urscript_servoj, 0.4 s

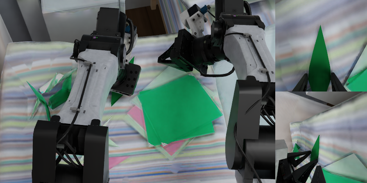R joints -15 141 114 -47 -48 11, 537 -152 61, 37 68 -64, -16 -63 -76, 0. L joints -19 144 121 -49 5 12, 524 -50 15, 27 -18 -95, -53 -85 1, 42. Camera 63 13 810, 47 -11 -87, -22 -98 0
servoj([-0.2578, 2.4527, 1.9890, -0.8266, -0.8421, 0.1987]) # right
rq_move(255) # right
servoj([-0.3249, 2.5097, 2.1086, -0.8584, 0.0851, 0.2126]) # left
rq_move(142) # left

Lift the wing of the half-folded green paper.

servoj([-0.2416, 2.4347, 1.9498, -0.7828, -0.8342, 0.2275]) # right
servoj([-0.3212, 2.4373, 2.0526, -0.8508, 0.0911, 0.2148]) # left
rq_move(110) # left
